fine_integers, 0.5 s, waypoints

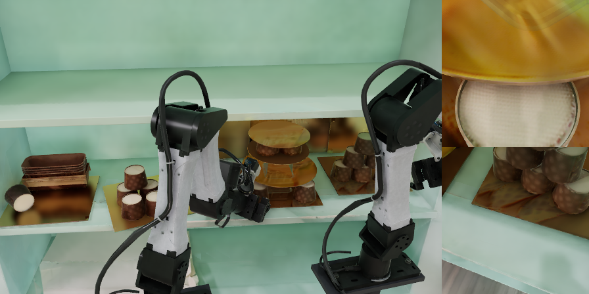R 142 -411 141, 77 14 -62, 17 -98 -1, 91. L 305 -52 13, 57 -66 -50, -76 -65 0, 91. Camera -571 253 680, 85 -21 -48, -24 -97 0
14199,-41135,14134,-27407,-2323,-13306,9075,30514,-5180,1266,21879,-10039,12673,9148

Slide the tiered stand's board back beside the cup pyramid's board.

14207,-41147,14178,-27406,-2347,-13299,9180,31216,-5810,783,22043,-9994,12520,9160
